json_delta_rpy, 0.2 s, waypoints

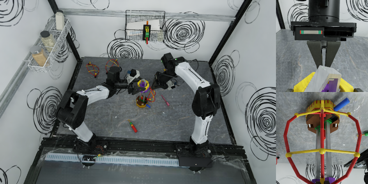R 333 -57 180, -8 55 -83, -99 -13 1, 5. L 322 11 227, 18 -97 -18, -98 -19 1, 66. Camera -197 24 930, 55 1 -84, 4 -100 1

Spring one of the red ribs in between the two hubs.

{"right": {"position": {"x": -2.6, "y": 3.5, "z": 0.4}, "rotation": {"roll": -3.9, "pitch": 0.1, "yaw": -0.2}, "grip": 0.00}, "left": {"grip": 0.29}}
